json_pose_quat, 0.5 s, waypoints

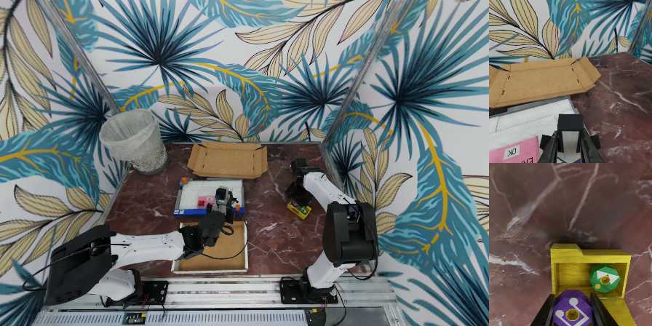R 330 -313 60, 11 -14 -98, -68 -73 3, 34. L 296 -10 161, 92 -29 -25, -30 -95 0, 20. Camera -38 -64 798, 62 -1 -78, -1 -100 1
{"right": {"position": [0.330, -0.313, 0.060], "rotation": [0.044, 0.927, -0.364, 0.076], "gripper": 0.034}, "left": {"position": [0.296, -0.010, 0.161], "rotation": [0.094, 0.781, -0.120, 0.605], "gripper": 0.020}}

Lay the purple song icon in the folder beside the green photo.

{"right": {"position": [0.328, -0.315, 0.067], "rotation": [0.037, 0.927, -0.362, 0.094], "gripper": 0.029}, "left": {"position": [0.296, -0.009, 0.157], "rotation": [0.090, 0.784, -0.123, 0.602], "gripper": 0.014}}
